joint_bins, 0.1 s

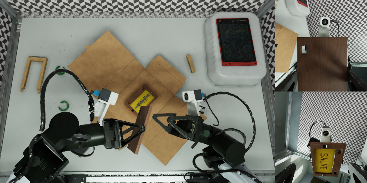R joints 27 68 19 78 -43 105, 217 -68 305, 28 90 34, 19 30 -94, 91. L joints -39 61 55 -12 39 -65, 193 8 311, 16 -95 -26, -16 -28 95, 80. Camera 155 7 851, 25 -1 -97, -1 -100 1

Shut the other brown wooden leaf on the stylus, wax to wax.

128 128 128 128 128 128 255 128 128 128 128 128 128 182
